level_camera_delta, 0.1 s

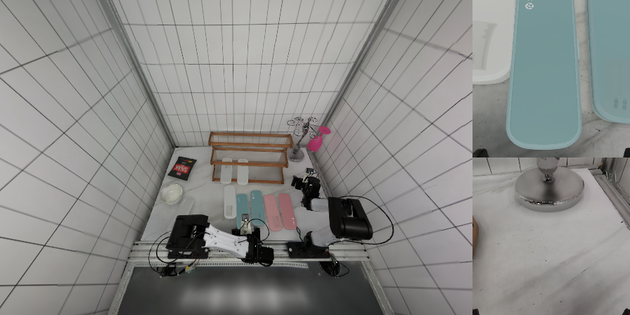R 419 799 509, 17 41 90, 98 1 -19, 93. L 46 815 214, 2 70 71, 100 -5 2, 87. Camera 889, 0 76 65, 100 0 0

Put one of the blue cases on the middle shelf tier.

R500500500 L487525505499500512501
